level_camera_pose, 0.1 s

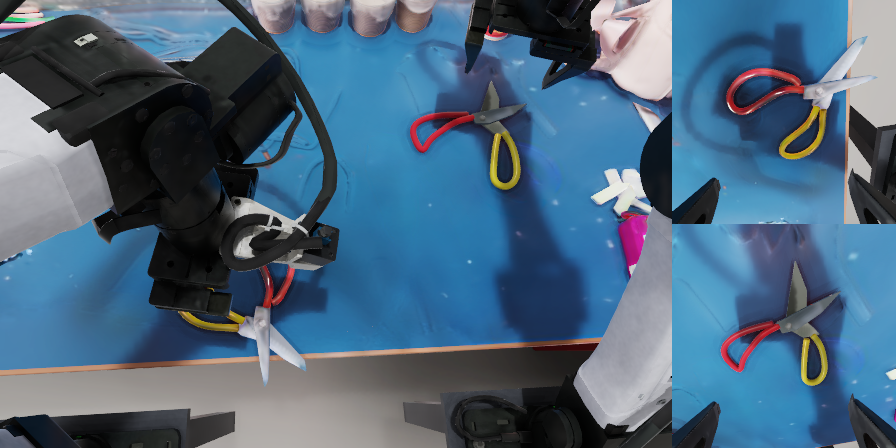R 228 414 377, 1 100 1, 97 -1 -24, 92. L -103 419 135, 0 100 0, -12 -1 -99, 92. Camera 543, 3 93 38, 100 -3 0
R557603344501600501597499476092 L474605284500600500488499401092

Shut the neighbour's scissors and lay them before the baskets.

R556611344500600500596500470092 L474610284499600501462500408092
